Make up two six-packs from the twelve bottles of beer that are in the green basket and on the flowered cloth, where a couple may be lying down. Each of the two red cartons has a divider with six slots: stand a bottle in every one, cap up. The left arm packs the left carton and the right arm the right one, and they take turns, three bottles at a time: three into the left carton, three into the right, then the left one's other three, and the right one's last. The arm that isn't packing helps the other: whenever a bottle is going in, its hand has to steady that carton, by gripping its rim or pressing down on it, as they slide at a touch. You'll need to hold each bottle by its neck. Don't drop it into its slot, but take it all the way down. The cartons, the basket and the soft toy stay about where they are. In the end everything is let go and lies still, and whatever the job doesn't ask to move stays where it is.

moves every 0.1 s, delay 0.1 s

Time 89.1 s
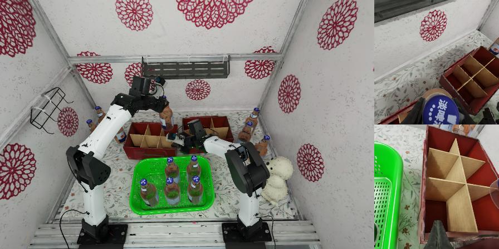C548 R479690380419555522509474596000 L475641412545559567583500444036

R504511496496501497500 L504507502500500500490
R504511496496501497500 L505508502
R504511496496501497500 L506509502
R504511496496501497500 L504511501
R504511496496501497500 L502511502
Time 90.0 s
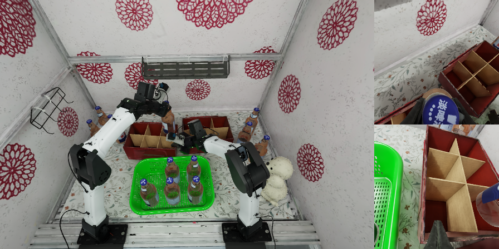C548 R479690380419555522509474596000 L477651413545562565583499444036

R504511496496501497500 L498493497504500498490
R504511496496501497500 L497487496505500498490
R504511496496501497500 L497483495505500498490
R504511496496501497500 L497483494505500498490
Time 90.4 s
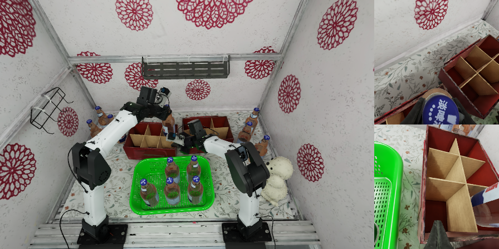C548 R479690380419555522509474596000 L477657413544563564583499444036

R504511496496501497500 L496482493504500498490
R504511496496501497500 L496482493503500498490
R504511496496501497500 L497481493503500498490
R504511496496501497500 L497481494503500498490
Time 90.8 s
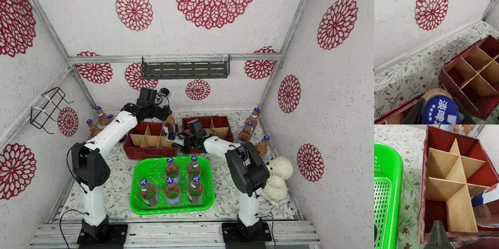C548 R479690380419555522509474596000 L477658413544563564583499444036

R504511496496501497500 L497481494503500498490
R504511496496501497500 L497481493503500499490
R504511496496501497500 L497482494503500499490
R504511496496501497500 L497487495
R504511496496501497500 L498496497
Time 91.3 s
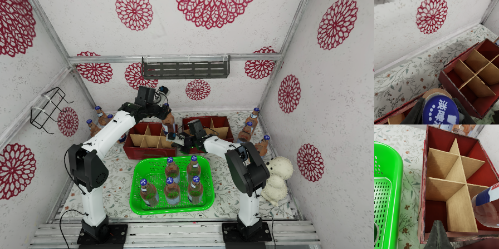C548 R479690380419555522509474596000 L476653412545560566583499444036

R504511496496501497500 L500505500
R504511496496501497500 L500510501
R504511495496501497500 L500511502
R504511495496501497500 L500510502
R504511496496501497500 L500510502
R504511496496501497500 L501509502
R504511496496501497500 L501511504500501500490
R504511495496501497500 L502513506502501499490
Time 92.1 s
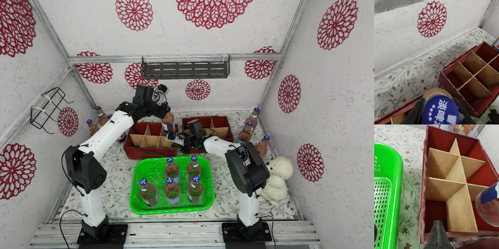C548 R479690380419555522509474596000 L476650411545559567583500444036

R504511496496501497500 L502522507503501499490
R504511496496501497500 L503525507504501498490
R504511496496501497500 L503524507506501497490
R504511496496501497500 L503520506507501496490
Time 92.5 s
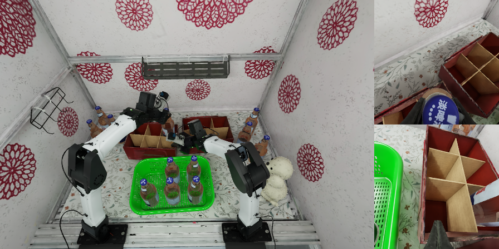C548 R479690380419555522509474596000 L476663411544562564583499444036

R504511496496501497500 L504516506508501496490
R504511495496501497500 L504513505508501496490
R504511495496501497500 L503507506508501496490
R504511496496501497500 L502503506507501497490
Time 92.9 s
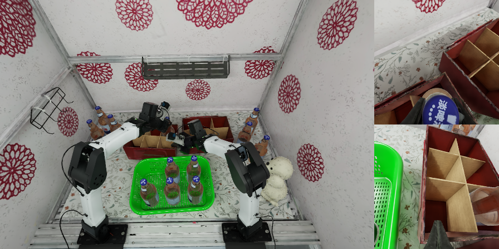C548 R479690380419555522509474596000 L475676410544563564583499444036

R504511496496501497500 L501507503504500498490
R504511496496501497500 L500512500
R504511495496501497500 L499516498
R504511496496501497500 L497520497497500502490
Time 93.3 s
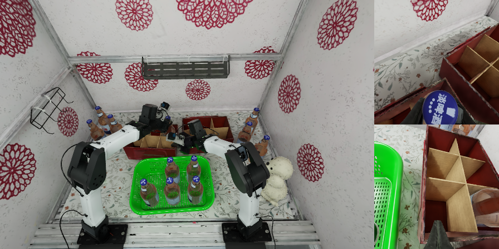C548 R479690380419555522509474596000 L476676412546557568583499444036

R504511496496501497500 L494535491491500505490
R504511495496501497500 L491549486486500507490
R504511496496501497500 L491551485485500508490
R504511496496501497500 L491550485486500508529
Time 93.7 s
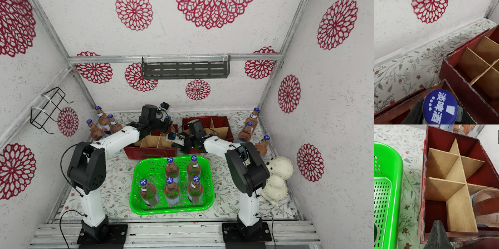C548 R479690380419555522509474596000 L476676412547556569583500444036

R504511496496501497500 L490550484486500508529
R504511495496501497500 L488537481488500506526
R504511495496501497500 L485532475487500507500
R504511496496501497500 L483526472487501507500
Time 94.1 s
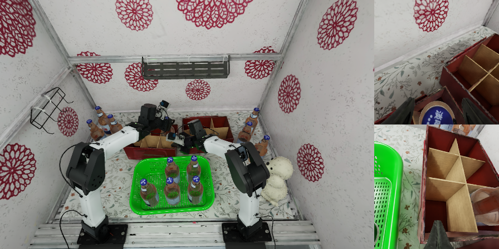C548 R479690380419555522509474596000 L477671413548549572583501444063

R504511496496501497500 L483523473487501507500
R504511495496501497500 L480526466481501509500
R504511496496501497500 L477530459475501512500
R504511496496501497500 L468534449472502513500
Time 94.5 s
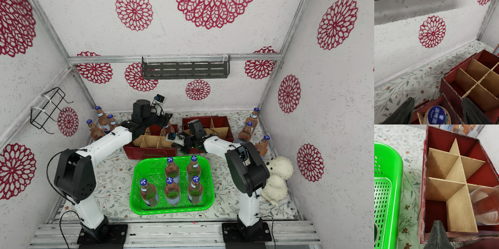C548 R479690380419555522509474596000 L475655409551540577583503444063

R504511496496501497500 L461532442473503512500
R504511495496501497500 L468544452474503512500
R504511496496501497500 L479562465474503512500
R504511495496501497500 L491583478471503513500
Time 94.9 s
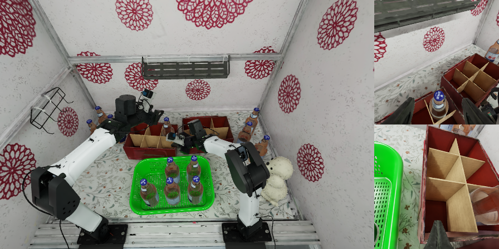C548 R479690380419555522509474596000 L467639398551537578583504444063

R504511495496501497500 L494595484469502514500
R504511496496501497500 L494593486469502513500
R504511496496501497500 L494588487471501513500
R504511495496501497500 L494581487472501512500
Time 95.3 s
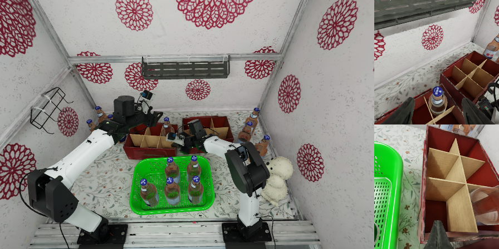C548 R479690380419555522509474596000 L467643397552541575582503442063

R504511496496501497500 L486561474477500510500
R504511496496501497500 L479534461482500507500
R504511496496501497500 L474511451488500505500
R504511495496501497500 L479495458493500503500
